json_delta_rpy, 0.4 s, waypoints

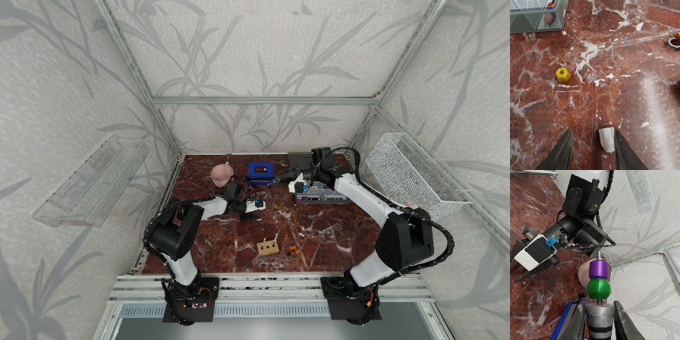R 346 -38 259, 2 97 -26, 52 21 83, 24. L 296 43 44, 2 -78 -62, -100 2 -6, 37. Camera -45 55 798, 63 1 -77, 0 -100 -1

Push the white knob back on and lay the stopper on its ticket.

{"right": {"grip": 0.00}, "left": {"position": {"x": -12.8, "y": 3.9, "z": -9.1}, "rotation": {"roll": 0.5, "pitch": 3.4, "yaw": -0.5}}}
